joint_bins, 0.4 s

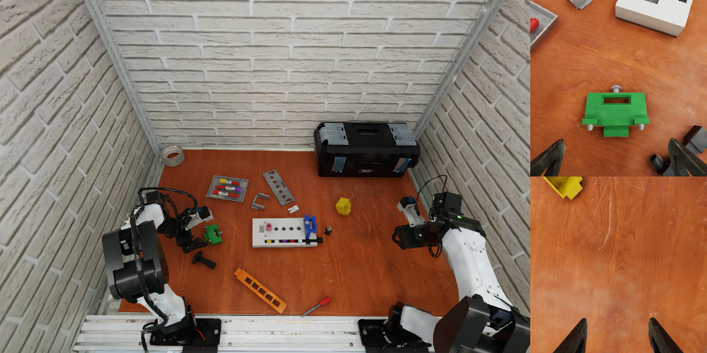R joints -21 67 53 -56 -12 -29, 247 -363 134, 36 7 -93, 17 -98 0, 53. L joints 20 95 54 -47 38 86, 295 300 60, 23 -57 -79, -92 -39 1, 93. Camera -118 80 895, 62 0 -78, 0 -100 1

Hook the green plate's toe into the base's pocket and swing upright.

128 128 128 128 128 128 145 119 135 118 151 126 118 255
